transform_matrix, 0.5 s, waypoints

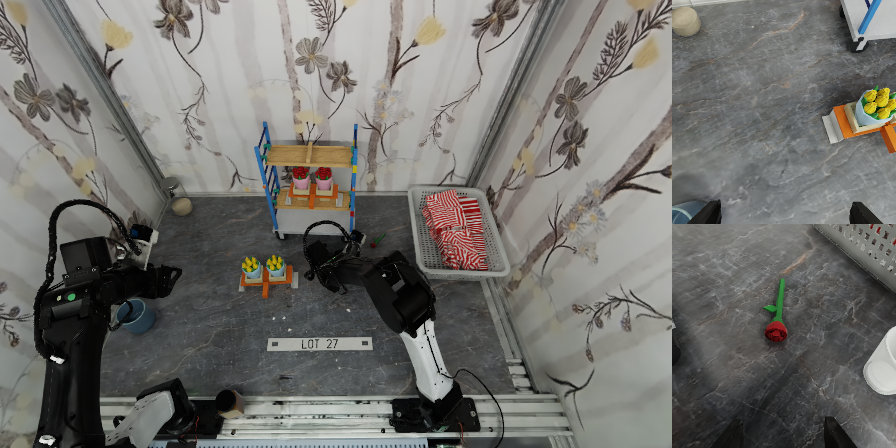R 430 -149 39, 66 -55 -52, -58 -81 12, 40. L 262 337 251, 69 -14 -71, -18 -98 1, 70. Camera -123 -67 891, 63 0 -77, -1 -100 0
right matrix: 0.484 -0.577 0.658 0.430 -0.218 -0.807 -0.548 -0.149 0.847 0.122 -0.517 0.039; gripper: 0.040
left matrix: 0.700 -0.178 0.691 0.262 -0.117 -0.984 -0.136 0.337 0.704 0.015 -0.710 0.251; gripper: 0.070

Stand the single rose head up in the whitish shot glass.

right matrix: 0.349 -0.637 0.687 0.452 -0.284 -0.771 -0.570 -0.161 0.893 0.004 -0.450 0.043
left matrix: 0.699 -0.180 0.692 0.262 -0.117 -0.984 -0.137 0.337 0.705 0.015 -0.709 0.251
